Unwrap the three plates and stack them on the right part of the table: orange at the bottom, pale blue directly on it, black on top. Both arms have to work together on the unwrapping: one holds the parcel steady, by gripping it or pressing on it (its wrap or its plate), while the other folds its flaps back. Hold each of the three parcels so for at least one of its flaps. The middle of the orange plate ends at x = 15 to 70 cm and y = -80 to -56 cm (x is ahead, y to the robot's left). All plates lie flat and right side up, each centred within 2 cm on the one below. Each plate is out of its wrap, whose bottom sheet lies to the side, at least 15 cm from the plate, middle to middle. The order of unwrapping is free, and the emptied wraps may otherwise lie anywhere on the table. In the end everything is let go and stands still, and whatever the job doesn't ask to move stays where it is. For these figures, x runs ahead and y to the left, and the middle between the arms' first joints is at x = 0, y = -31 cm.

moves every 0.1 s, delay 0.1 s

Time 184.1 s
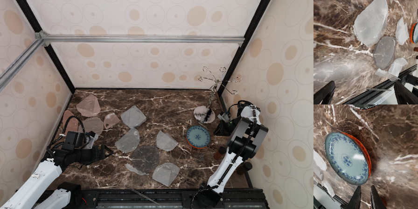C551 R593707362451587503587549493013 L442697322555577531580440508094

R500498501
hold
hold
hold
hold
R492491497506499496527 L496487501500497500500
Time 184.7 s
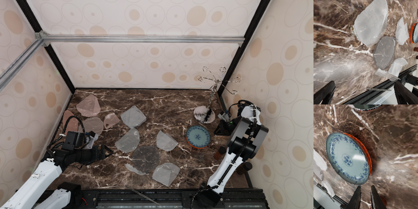C551 R593706362452587504587549494013 L442697322555577531580440508094

R484482493512497491526 L491474502500495500500
R473478487514495488515 L482467504500490500500
R467480488515494487500 L476468504499487501500
R466489490512493488500 L473477500497486501500
R466498489509494490500 L473485497495486501500
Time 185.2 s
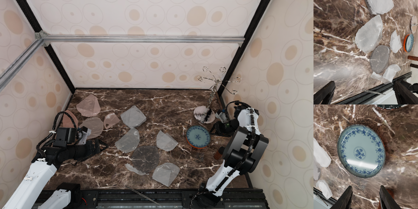C551 R584697356462591515592538506039 L436687326551576540578439516094

R467501489508495491500 L472489498496486500500
R466501487508495491500 L473490498497487500500
R477502493506497493500 L483493497498492500500
R478501493506497494500 L485492498499493500500
R475503492506497494500 L482492500499491500500
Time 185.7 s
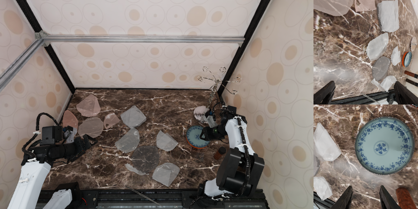C551 R570692349470593522595525520039 L425683327542577548573440534094

R465504486506495494500 L475490503499487500500
R474502491505497495500 L483492502500492500500
R476501492505498496500 L484494501499492500500
R474504492505498496500 L482495502499491500500
R466505486506497495500 L476494503499488500500
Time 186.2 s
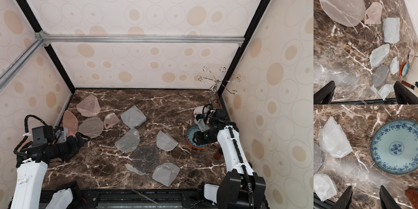C551 R557691343474593526593517531039 L415681329533577555566440545094

R475504491505498496500 L483495503500491500500
R477502493506500497500 L484496503500492500500
R475504493506499497500 L483496503500491500500
R466505488506497496500 L477496505500488500500
R475503493505499497500 L483494505500491500500
